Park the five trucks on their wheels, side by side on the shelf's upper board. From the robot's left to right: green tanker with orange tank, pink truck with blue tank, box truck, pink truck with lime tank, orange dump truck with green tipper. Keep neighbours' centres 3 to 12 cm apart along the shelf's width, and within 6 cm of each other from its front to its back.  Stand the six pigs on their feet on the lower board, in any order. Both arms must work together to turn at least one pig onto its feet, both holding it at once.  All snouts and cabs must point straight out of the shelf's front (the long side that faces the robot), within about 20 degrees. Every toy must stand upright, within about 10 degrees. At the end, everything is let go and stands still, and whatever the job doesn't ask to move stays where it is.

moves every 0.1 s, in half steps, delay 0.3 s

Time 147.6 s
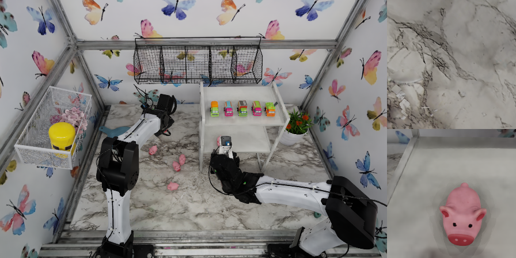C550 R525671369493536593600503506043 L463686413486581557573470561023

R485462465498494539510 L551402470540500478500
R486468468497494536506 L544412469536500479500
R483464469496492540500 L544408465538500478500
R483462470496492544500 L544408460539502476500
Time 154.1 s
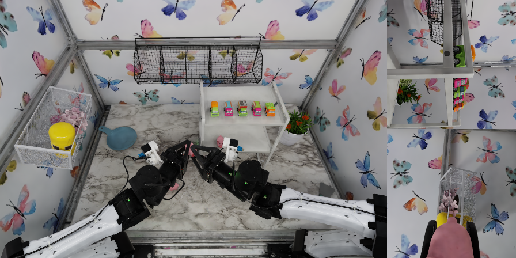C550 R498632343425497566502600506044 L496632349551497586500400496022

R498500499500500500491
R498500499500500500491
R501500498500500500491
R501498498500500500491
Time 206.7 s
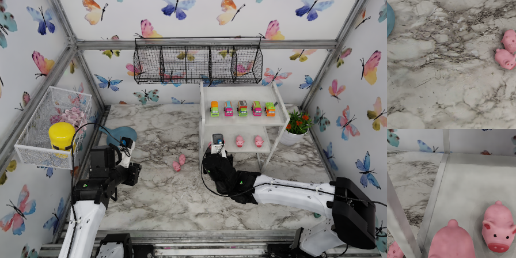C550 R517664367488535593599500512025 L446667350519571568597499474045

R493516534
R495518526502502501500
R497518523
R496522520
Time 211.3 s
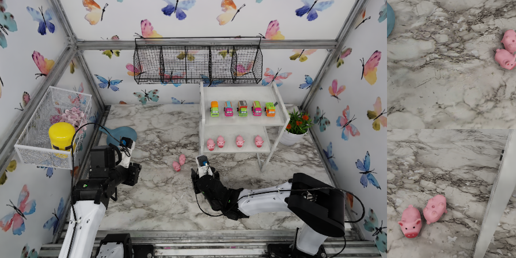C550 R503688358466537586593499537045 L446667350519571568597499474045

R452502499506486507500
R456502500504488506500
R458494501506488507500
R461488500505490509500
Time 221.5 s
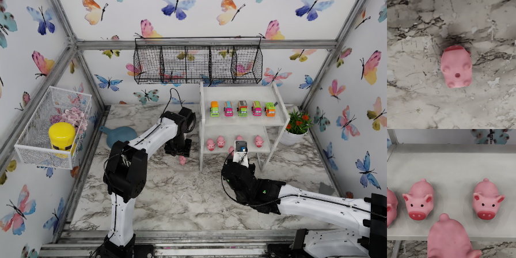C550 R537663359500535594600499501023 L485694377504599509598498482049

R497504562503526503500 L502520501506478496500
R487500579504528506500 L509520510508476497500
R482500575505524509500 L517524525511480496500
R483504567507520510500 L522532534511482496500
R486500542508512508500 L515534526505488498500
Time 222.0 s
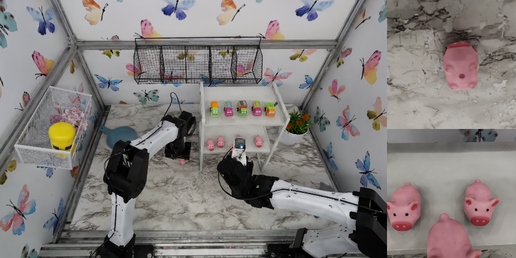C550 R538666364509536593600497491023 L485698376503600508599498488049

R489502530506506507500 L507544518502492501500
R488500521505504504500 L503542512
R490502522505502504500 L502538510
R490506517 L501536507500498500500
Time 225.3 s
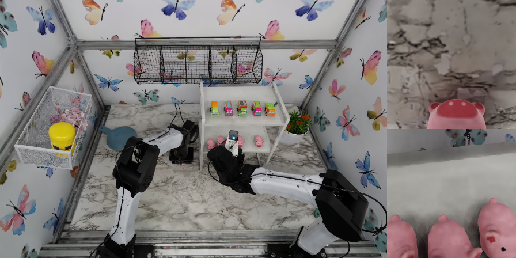C550 R536671376519535592598499480036 L487713379502599511600498498034

L500498500500502500491
L500500500500500500491
L500500500500500500491
L500500500500500500495
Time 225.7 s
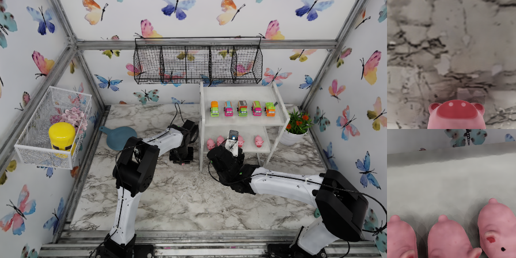C550 R536671376519535592598499480036 L487713380502599511600498498023

L500500500500500500495
R503506497 L503480503503508497495
R505510494498502499500 L506460507507514494506
R506510487 L504438511517522490500
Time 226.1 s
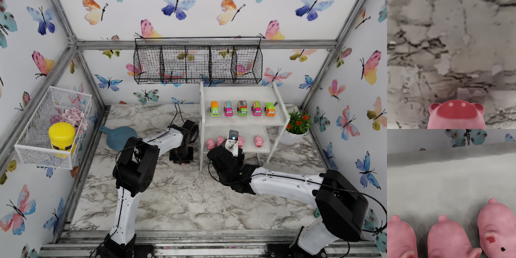C550 R536671376519534592598499480036 L487713379502599511600498498022

R507512479497504497500 L508418512527528484500
R509510471 L500410504537534481500
R508508462 L492416499539536480500
R512506453495502496500 L484436491540538483500
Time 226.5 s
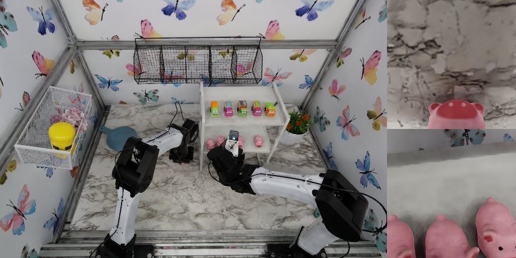C550 R537671375520535592598499479036 L487709380504599514599497490022

R515502446491500496500 L485446489542540484500
R518498440486498496500 L487452485545542487500
R521496437479496497500 L489452486549542489500
R527482433474496504500 L490452489551542490500
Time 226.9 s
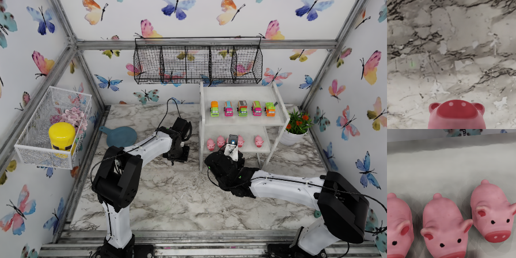C550 R536672371521536591598496479036 L484700377512596527597495476022

R531466431468496512500 L490452489552540490500
R533450431465496524517 L497454492552536492500
R539446432463496529517 L504456495552534492500
R534466443466496522509 L512460503543526493500
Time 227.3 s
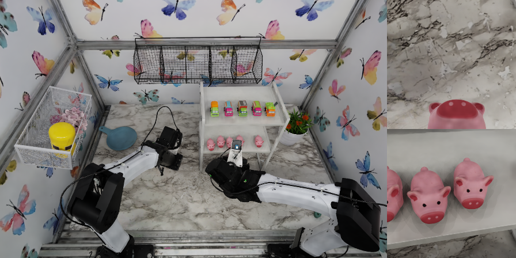C550 R539670362520543588598494481036 L479697371520590540591498459022

R533478445463496523500 L526456505544526494500
R531482446461496529500 L541452507549528493500
R526490450459498534500 L556444503553532493500
R518492454459498539500 L569436502556532492500
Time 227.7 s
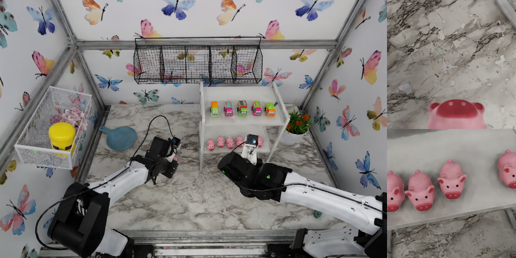C550 R543659354511555583598507483053 L477694367526582552585506447022

R507508459455498537500 L575424503560532489500
R497522463454498534500 L574420500560530487500
R491524465453498536500 L571414492560528487500
R487520466455498537500 L571410488561526486500
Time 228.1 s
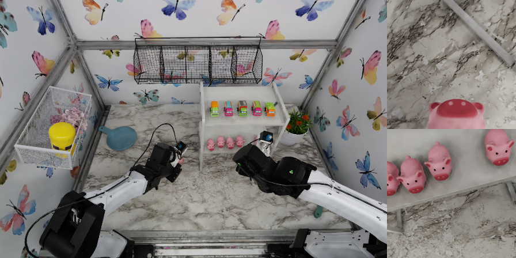C550 R548656348500570571595521479053 L485690365537569562575517436022

R482510466458498540500 L568404480561526481500
R479502464459498543500 L563402476562524479500
R477496463461496544500 L559394471561522477500
R477490463463496545500 L558388469562520475500
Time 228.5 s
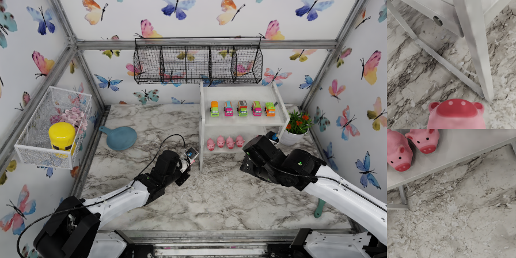C550 R549659346492581558591529472053 L495684362547556568566529431022

R477490468471496535500 L540402478552514477500
R476482470474496534500 L543410477550512476500
R480478471475498537500 L549416474548514475500
R483470475473502541500 L568430469547516477500
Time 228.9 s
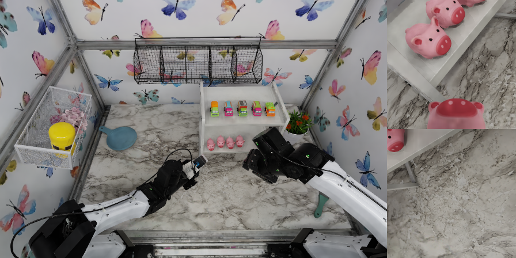C550 R548659344478587543584539464053 L505675357559536572559541430022

R483468475472502542500 L578448473547516479500
R480462471474500543500 L575462479543512482500
R479462473478498540500 L565460481540508478500
R479464473481498538500 L554448482537506475500
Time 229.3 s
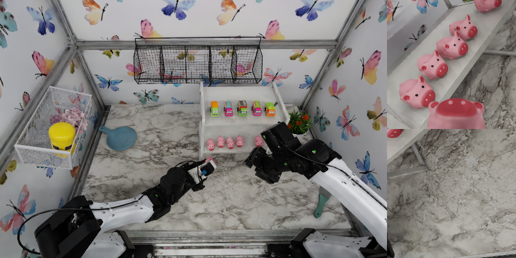C550 R547657342466588534577547456053 L514668353567520571556549433022

R482470477488496527500 L533434490531502474500
R483472479489496524500 L526434492527502475500
R486472483490496522500 L522440490524502476500
R489472484493498521500 L524458485522504481500
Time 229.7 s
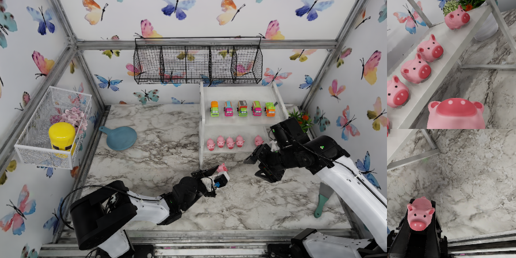C550 R547654341454584527567553449053 L525673350571513569552557436022

R489474486494498519500 L521466483518504484500
R489476484495498517500 L517462486516504483500
R490476487495498517500 L516460488516504483500
R492474488495498515500 L516462489516504483500
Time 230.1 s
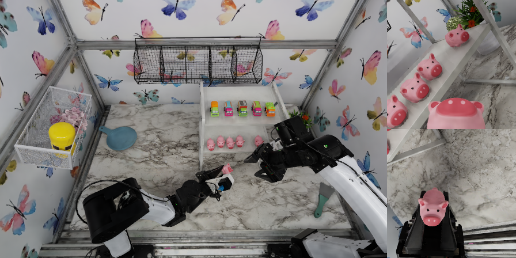C550 R546652340448582525563556446053 L529672349572505569553559440022

R490474487495498515500 L515466487515504485500
R490476487495496515500 L512466488513504486500
R490480487496496514500 L507464490511504485500
R492482488497496512500 L503462493511502485500
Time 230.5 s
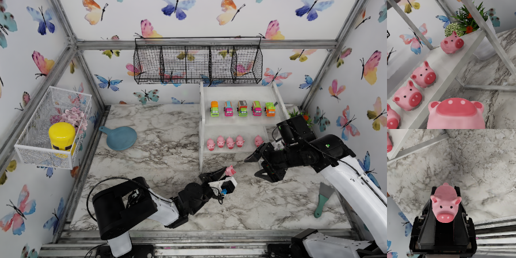C550 R546651340445580524560557444053 L532672348573502568553561441022

R491484490498496510500 L502464495510502487500
R491484490499496508500 L501468494508502488500
R493486490501496507500 L501468492508502488500
R496490494 L501472494507502490500
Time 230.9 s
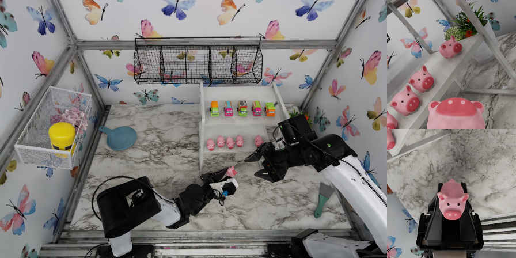C550 R546650339443579522559558444053 L533672347574500568554561442022

R497494497 L500476496506502492500
L499486497504502495500
L498492499
L498498499
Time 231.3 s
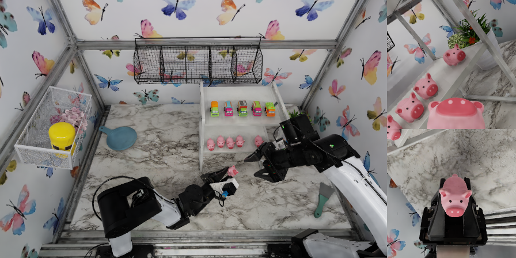C550 R545648338440577522558560445053 L533669346574496567555561443022

hold
hold
hold
R486508522507506503508
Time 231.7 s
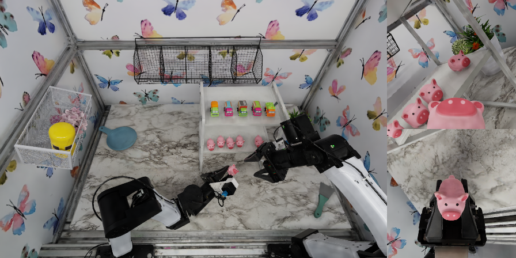C550 R545648338440577521557560445053 L533667346574493567557561444022

R472512542514512508508
R462534542514512508505
R460550530508510506500
R471538522506508505500
R474528519506508505500
R477526516505506502500
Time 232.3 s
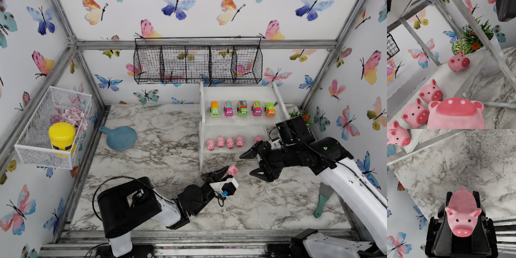C550 R540653341439575525554563445061 L533667346574493567556561444022

R476532509
R485526509
R488526508
R488526508498504499500
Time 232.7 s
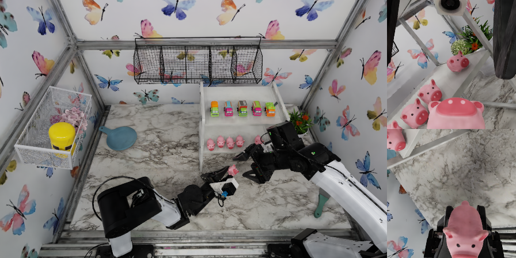C550 R537656343438573527553565445061 L533668346574493567556561444022

R487530505
R487530505
R489534504497502497500
R490536502495500496500
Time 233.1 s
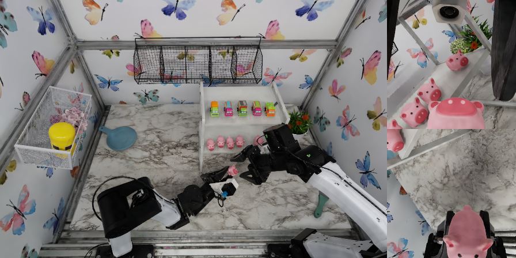C550 R535658343437573528552566445061 L533668346574493567556561444022

R491534500495500496500
R493528501497500497495
R496524500497502497495
R497522501499502497491
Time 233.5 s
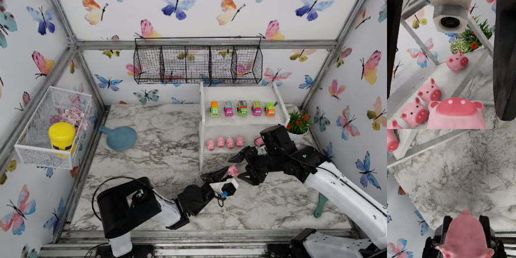C550 R534660343437573527552565445061 L533668346574494567556561444022

R497522501497502497491
R498522499497502497491
R500516500499502497491
R499510502499502497491
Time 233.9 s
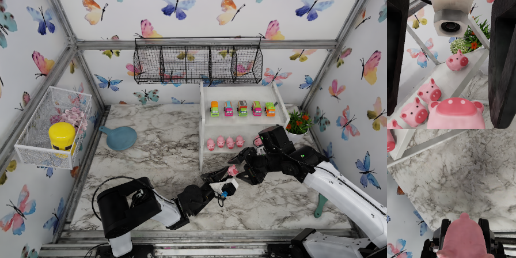C550 R533661344437573526552565444052 L533668346574494567556561444022

R499504502500500500491
R499500502500500500491
R500498500500500500491
R500498500500500500491
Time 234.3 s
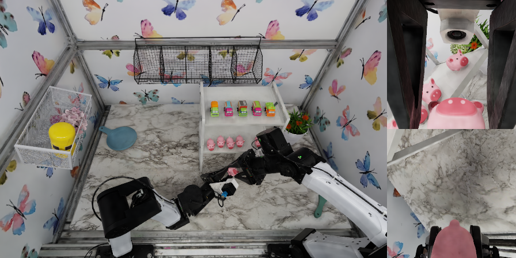C550 R533663343439575526553563443038 L533668346574494567556561444022

R500498500500500500491
R500498500502500501491
R499498502502500501491
R500498500502500501495
